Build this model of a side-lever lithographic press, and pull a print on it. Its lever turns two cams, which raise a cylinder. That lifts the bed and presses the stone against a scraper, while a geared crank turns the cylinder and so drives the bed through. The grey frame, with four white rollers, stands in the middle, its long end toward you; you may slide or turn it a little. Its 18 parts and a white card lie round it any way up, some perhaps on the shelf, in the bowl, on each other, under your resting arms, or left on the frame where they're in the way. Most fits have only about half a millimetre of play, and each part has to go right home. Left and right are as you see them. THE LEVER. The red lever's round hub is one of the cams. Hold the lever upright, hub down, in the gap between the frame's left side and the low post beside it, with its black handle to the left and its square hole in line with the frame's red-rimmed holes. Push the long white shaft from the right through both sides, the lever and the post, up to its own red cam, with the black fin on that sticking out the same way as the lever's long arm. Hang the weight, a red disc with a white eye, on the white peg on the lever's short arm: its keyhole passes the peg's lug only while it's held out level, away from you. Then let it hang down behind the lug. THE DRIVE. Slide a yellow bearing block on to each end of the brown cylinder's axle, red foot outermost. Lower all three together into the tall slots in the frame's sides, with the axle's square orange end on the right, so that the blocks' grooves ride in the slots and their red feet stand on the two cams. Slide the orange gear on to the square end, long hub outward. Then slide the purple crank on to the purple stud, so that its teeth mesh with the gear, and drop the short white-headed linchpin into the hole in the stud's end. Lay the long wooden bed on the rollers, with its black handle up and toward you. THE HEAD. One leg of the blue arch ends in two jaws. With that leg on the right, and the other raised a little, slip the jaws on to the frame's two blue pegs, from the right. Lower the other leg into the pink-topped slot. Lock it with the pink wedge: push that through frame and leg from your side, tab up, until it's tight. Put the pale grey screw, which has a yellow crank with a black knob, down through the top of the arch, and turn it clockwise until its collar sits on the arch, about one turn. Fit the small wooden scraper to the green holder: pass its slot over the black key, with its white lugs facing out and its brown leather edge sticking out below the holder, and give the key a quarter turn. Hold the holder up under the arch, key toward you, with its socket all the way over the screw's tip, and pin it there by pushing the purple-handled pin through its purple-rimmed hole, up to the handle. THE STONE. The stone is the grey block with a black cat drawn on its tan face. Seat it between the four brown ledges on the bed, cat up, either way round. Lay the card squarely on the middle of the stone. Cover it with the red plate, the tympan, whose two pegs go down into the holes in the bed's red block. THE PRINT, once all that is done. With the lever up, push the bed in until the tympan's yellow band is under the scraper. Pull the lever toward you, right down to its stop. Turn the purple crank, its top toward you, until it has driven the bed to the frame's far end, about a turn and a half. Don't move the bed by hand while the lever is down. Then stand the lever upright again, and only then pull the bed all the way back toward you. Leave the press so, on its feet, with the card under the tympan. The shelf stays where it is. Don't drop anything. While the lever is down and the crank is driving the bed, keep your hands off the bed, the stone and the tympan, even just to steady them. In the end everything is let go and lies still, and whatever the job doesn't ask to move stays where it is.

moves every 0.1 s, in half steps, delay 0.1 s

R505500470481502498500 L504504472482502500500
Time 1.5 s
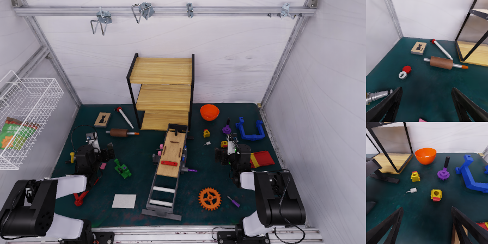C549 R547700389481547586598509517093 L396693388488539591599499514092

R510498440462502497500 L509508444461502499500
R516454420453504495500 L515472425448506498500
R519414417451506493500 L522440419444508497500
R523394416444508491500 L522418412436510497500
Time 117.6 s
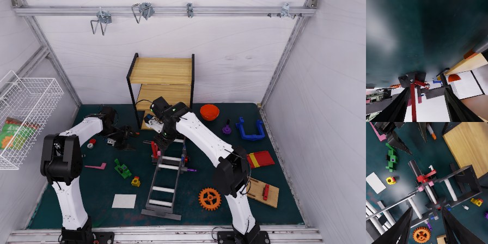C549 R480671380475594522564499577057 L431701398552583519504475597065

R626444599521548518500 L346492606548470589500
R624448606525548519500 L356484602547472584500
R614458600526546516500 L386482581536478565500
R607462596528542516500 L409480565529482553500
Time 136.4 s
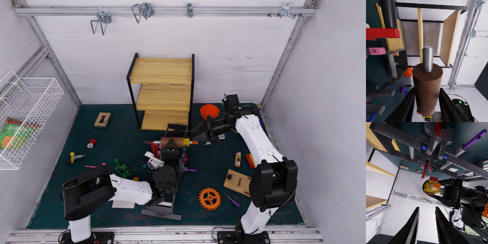C549 R505654373414550508512535407031 L483668372501495600500400495043

R498476492595440500500
R497484497601438501500
R498490500605436502500
R497494503607436501500
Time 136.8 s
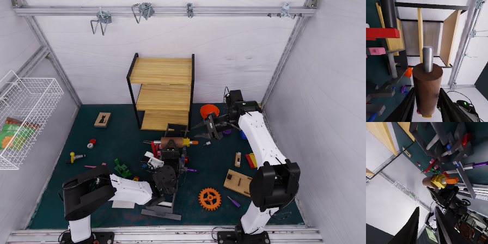C549 R506650373413549507536572440031 L483668372501495600500400495043

R497498503607438501500
R496500501608438503500
R497502503610438503500
R497506503610438503500
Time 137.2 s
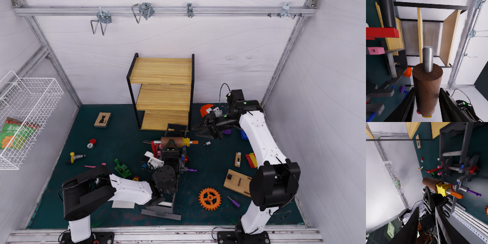C549 R507648374412547506547588502031 L483667372501495600500400495043

R496510501610440503500
R496514501610440503500
R497518503612440502500
R497516503614440504500
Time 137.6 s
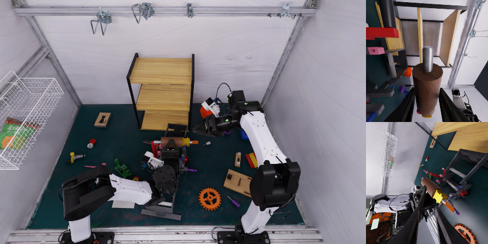C549 R507649374411546505542575551031 L483667372501495600500400495043

R495522505614440504500
R495526505614442504500
R495536505610446503500
R497544505604448504500
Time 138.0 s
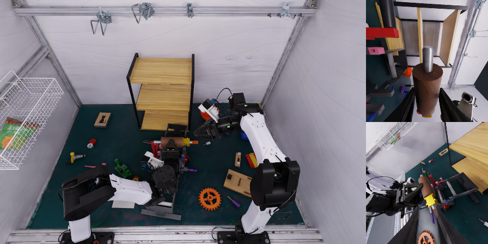C549 R507652374411545505524536590031 L483667372501495600500400495043

R497552505590456505500
R497554505578462506500
R494558501557472507500
R494556499541478507500
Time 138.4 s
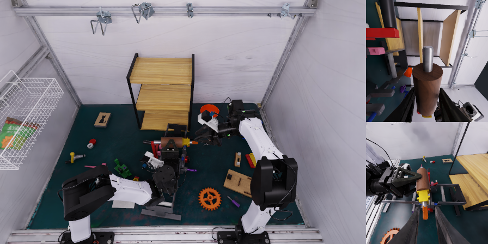C549 R508661374411545505506500600031 L483667372501495600500400495043

R482538494522484507500
R471518490508490508500
R473508490502492508500
R476506487498494509500
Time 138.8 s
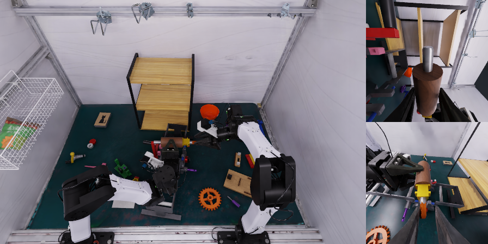C549 R507666375411544506501490600031 L483667372501495600500400495043

R485502487496496507500
R487504489496496507500
R489502486496496507500
R489502486496496507500
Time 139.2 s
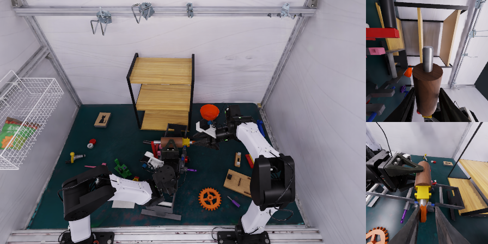C549 R506666375410544506501490599031 L483667372501495600500400495043

R489500488496496507500
R492496492497498505500
R495496495
R497498497
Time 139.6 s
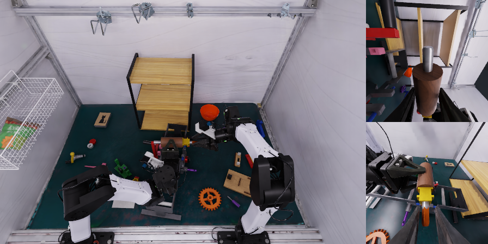C549 R505667374409542504500492600031 L483667372501495600500400495043

hold
hold
hold
hold
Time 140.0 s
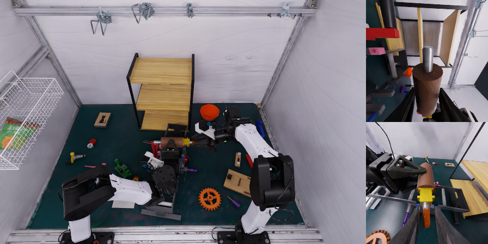C549 R505666373409541504500492600031 L483667372501495600500400495043

hold
hold
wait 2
R494502501
R488504503498500500500
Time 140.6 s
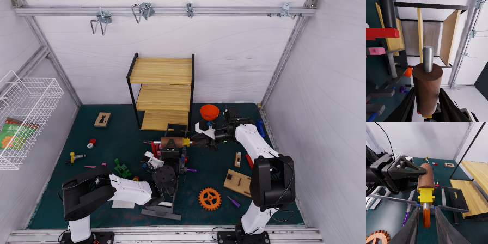C549 R504666373409541504500492600031 L483667372501495600500400495043

R484504502
R482504504496500501500
R482502500498500500495
R481500496498500500495
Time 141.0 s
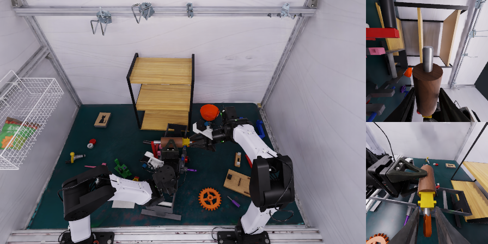C549 R501666373409541502499493600030 L483667372501495600500400495043

R487502497
R492500500
R494500499
R494500499
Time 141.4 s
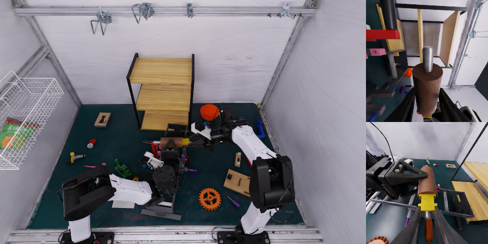C549 R500666373408540502500494600027 L482667372500495600500400495043

R494500499
R494500499
R496500499 L504498501
R496500499 L504498501
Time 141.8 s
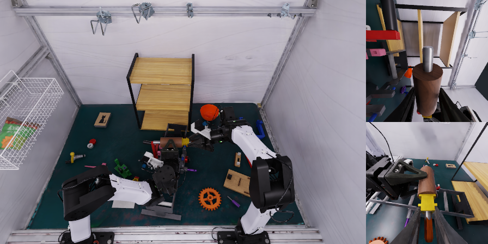C549 R500666373409541503500494600027 L482667372500495600501400495043

R497500497 L504498501
R497500497 L504498499
R497500497 L506498499
L504498499
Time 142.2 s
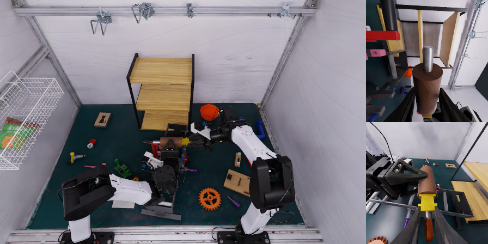C549 R500666373409541503500493600027 L482667373500495600500400495043

L504498499
L504498499
L504498499
L504498499
L504498499
R498500499500500500473 L504498499
R498500499500500500473 L504500499
R500500498500500500476 L504500501
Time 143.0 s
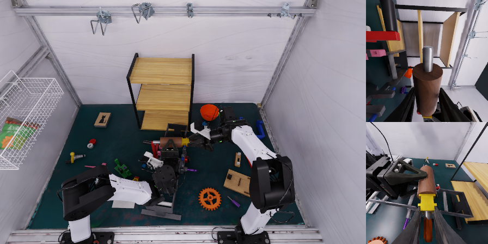C549 R500666373409541503500493600025 L482667372500495600501400495043

R500502498500498500476 L504500501
R500502498498498500476 L504500501
L504500501
L504500501
L504500501
L504500501
L504500499
L504500499
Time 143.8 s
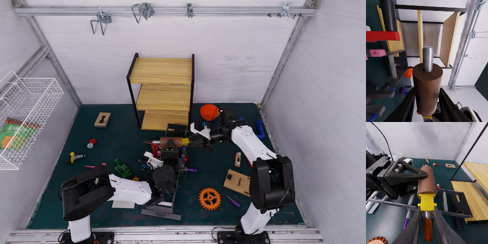C549 R500666373409541503500492600025 L482667372500495600501400495043

L504500501
L504500501
hold
hold
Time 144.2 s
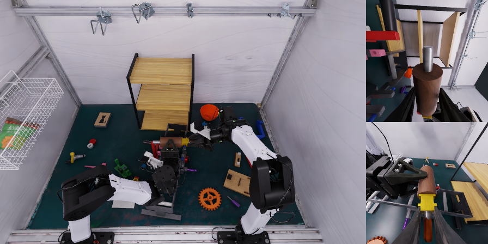C549 R500666373409541503500492600025 L482667372500495600500400495043

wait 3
L502500500
R500500500500500502490
L500500500500500500532
L500500500500500500532
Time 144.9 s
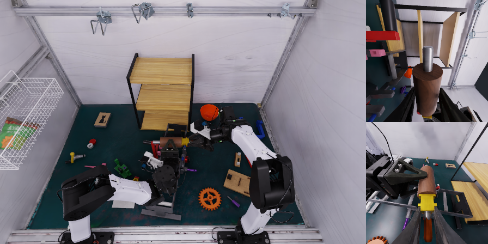C549 R499666372409542501499494600025 L484667372503494600500400494060

L500500500500500500528
R511496512505504503490 L478510501497486503500
R516494515507506503490 L464516504495480503500
R514494515506506501490 L462516505495478503500
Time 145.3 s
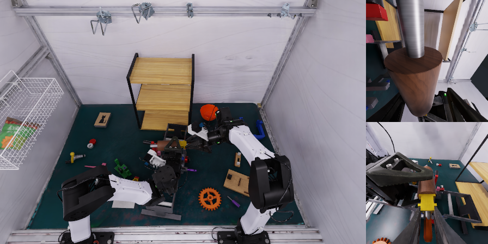C549 R498667370409541499497496600025 L487665372510493599498400493074

R511494514506504501490 L464516504495478505500
R504492509506502501490 L466514504497480505500
R501494506 L472512503497484505500
R500494502 L480510501497488505500
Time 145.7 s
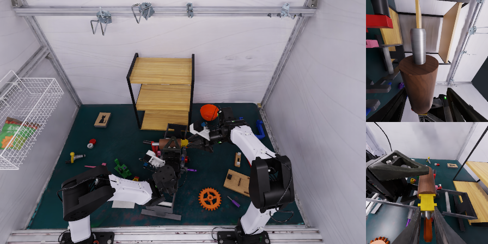C549 R499667372409541501499494600025 L485666372504494600498400494074

R500494502 L487510499499494504500
R502496500 L494508499
R502496500 L498506500
R500496500
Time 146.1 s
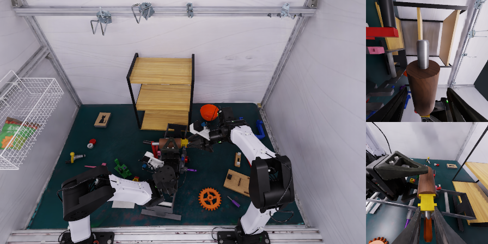C549 R499667372409541501499494600025 L483667372501495600500400495074

R500496500
R500496498
R500496500
R500496500
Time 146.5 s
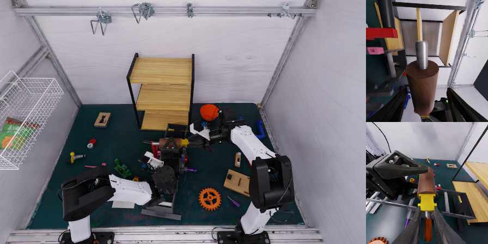C549 R499667372409541502499494600025 L483666372501494600500400494074

R500496500
R500496498 L500504500
R500496498 L500504500
R500496500 L502504500
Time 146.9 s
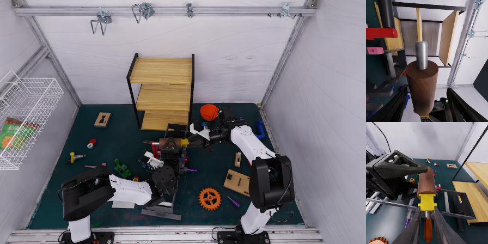C549 R499667372409541502499494600025 L483667372501494600500400494074

hold
hold
hold
hold
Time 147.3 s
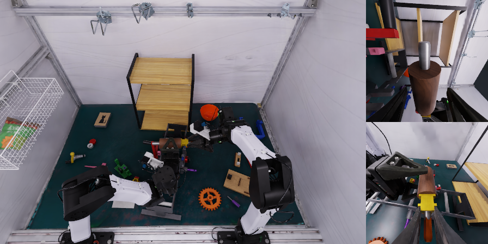C549 R499667372409541502499493600025 L483667372501494600500400494074

hold
L496500476500498498500
L492498450500494498500
L493504434499496504500
L497504429498498509500
L486476450494502528482
L474448467492508545482
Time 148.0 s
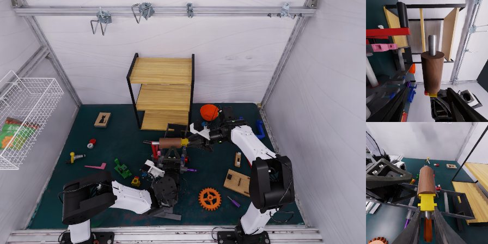C549 R499666372409541502499493600025 L484671361504497600509400497067

L450446473489514566490
L435472470485520584500
L424524465479526604500
L419558462474530615500
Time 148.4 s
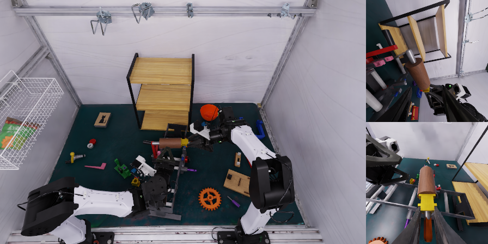C549 R499666372409541502499493600025 L475661357512504599537407499057

L416580458470536616500
L413588455468538615500
L408598450465542611500
L407602446460544610500
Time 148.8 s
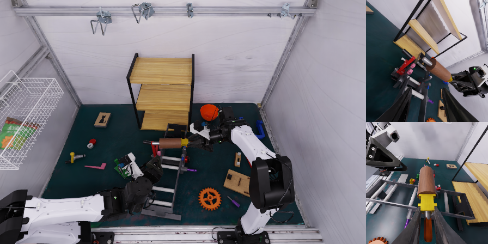C549 R499666372409541502499493600025 L461671350523529593581442498057

L407606446459546602500
L407608448459548594500
L419610453461542579500
L433602458466538564500
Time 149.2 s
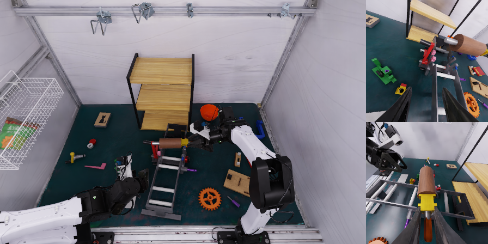C549 R499666372409541502499493600025 L449682345523552582596475489057

L449600467472532548500
L457598473478526536500
L469580481485520524500
L481560488491514514500
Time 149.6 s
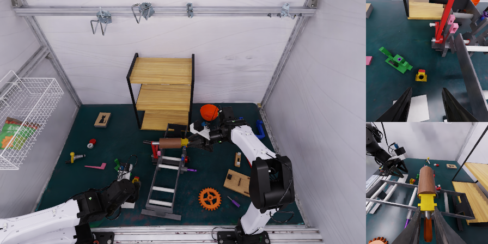C549 R499666372409541502499493600025 L440700341519570569597496478057

L493534504497506507500
L495522514
L500504516
L503494512505498497500
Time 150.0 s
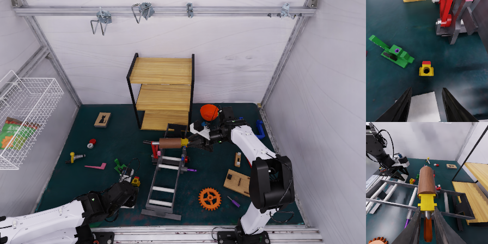C549 R499666372409541502499493600025 L438706341517573566597500475057

L506488509505498495500
L504488507505498497500
L504486507505498495500
L504486507505498495500
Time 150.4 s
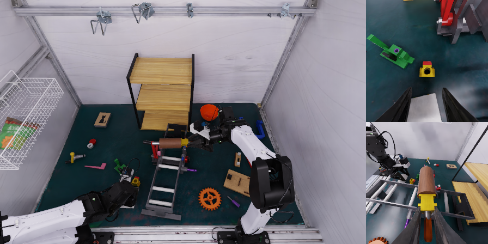C549 R499666372409541502499493600025 L438707341517573566597500475057

L503488505505498497500
L501488506
L501492504
L499492504
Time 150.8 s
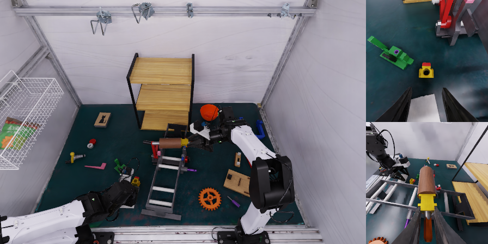C549 R499666372409541502499493600025 L439706341518572567597499475057

L499494504
L499496504
L500496502
L502496501
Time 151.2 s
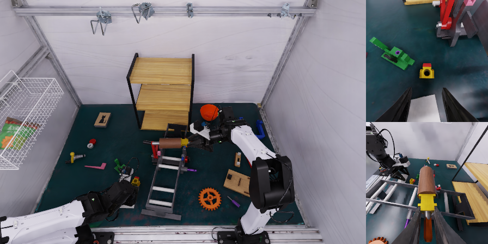C549 R499666372409541502499493600025 L439705342517571568597500476057

hold
hold
hold
hold
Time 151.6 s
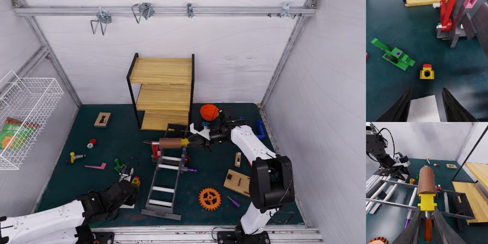C549 R499666372409541502499493600025 L439705342517571568597499476057

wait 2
L512506518503504495500
L527510535506508490500
L527522543506508492500
L524532540503510495500
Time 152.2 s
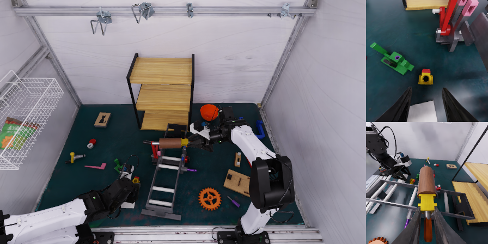C549 R499666372409541502499493600025 L441705347519569570597497477057

L510546526498508500500
L500548518497506503500
L499538506497506503500
L500526498496508501500
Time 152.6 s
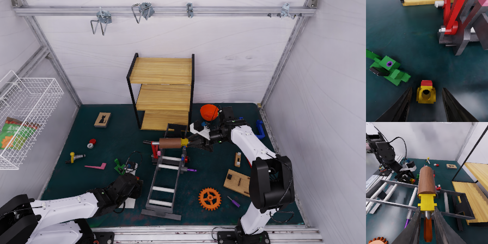C549 R499666372409541502499493600025 L441712351517571569597499477057

L503512493498508499500
L500512492498506499500
L497516488496506501500
L497516488496506501500
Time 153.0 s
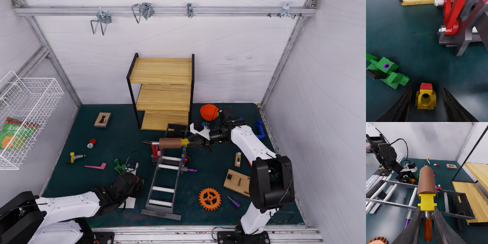C549 R499666372409541502499493600025 L441712352518570569597498476057

L497514488497504503500
L499508494
L500504498
hold
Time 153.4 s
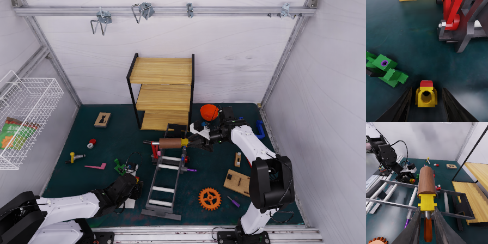C549 R499666372409541502499493600025 L441713351519571568597499474057

hold
hold
L500502498498500500460
L500502498500500500460
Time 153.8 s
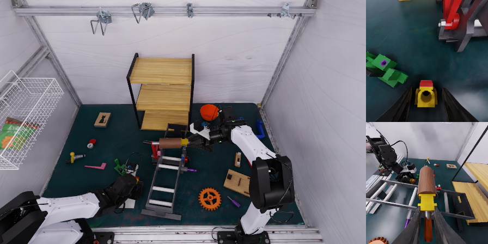C549 R499666372409541502499493600025 L441713350519571568597499474038

L500500500500500500462
L500500500500500500467
L498500500500500500467
L500500500500500500467
